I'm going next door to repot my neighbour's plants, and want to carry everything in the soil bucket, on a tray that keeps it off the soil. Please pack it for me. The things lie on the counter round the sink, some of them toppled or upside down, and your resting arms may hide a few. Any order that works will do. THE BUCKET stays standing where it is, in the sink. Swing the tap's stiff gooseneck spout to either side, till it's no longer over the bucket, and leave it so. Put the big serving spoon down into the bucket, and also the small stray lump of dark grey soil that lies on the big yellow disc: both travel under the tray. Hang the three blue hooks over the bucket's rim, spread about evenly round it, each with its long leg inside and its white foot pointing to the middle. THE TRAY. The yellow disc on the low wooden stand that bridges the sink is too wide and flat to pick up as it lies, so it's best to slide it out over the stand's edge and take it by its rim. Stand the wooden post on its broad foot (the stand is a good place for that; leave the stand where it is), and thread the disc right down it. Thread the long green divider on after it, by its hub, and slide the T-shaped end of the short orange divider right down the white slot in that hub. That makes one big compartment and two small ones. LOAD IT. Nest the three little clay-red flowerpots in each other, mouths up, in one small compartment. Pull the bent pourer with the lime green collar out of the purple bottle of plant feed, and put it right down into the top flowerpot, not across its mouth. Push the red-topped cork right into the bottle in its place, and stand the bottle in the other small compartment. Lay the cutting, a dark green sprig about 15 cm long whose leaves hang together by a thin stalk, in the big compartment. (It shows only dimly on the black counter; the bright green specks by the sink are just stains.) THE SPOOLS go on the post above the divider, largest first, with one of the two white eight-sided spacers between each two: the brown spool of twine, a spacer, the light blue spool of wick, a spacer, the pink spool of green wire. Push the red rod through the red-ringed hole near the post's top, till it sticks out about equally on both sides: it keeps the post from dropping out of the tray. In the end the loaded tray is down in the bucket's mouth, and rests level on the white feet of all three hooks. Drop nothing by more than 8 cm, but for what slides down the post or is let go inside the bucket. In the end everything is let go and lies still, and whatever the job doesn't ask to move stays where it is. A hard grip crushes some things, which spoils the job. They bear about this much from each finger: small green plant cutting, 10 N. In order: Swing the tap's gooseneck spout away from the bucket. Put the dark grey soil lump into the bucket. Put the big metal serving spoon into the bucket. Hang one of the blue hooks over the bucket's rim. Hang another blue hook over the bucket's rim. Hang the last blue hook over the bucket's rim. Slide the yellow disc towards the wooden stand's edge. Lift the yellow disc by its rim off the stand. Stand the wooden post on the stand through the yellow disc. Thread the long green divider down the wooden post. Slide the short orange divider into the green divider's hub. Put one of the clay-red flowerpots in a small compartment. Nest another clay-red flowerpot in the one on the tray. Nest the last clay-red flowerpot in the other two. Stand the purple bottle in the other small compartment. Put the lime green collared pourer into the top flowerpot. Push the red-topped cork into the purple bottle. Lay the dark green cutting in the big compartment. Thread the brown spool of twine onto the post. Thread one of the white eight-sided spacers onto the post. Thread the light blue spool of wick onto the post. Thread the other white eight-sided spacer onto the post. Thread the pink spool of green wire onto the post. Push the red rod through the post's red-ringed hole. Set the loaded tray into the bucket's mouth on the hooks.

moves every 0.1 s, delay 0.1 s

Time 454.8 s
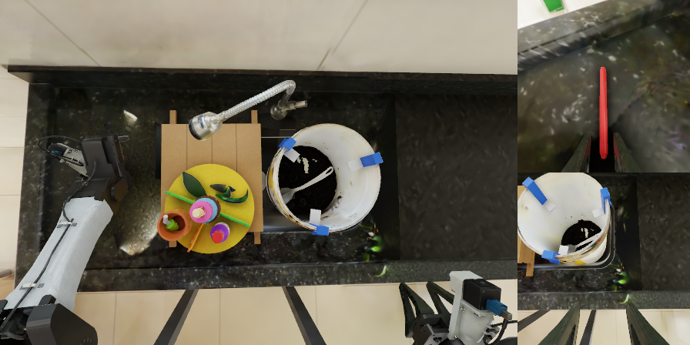C584 R578609210499582557600500502050 L400670270437572529542501591025

L500501500501500500475
L500501500501500500475
L500501498500500500494
L500502497499500500494
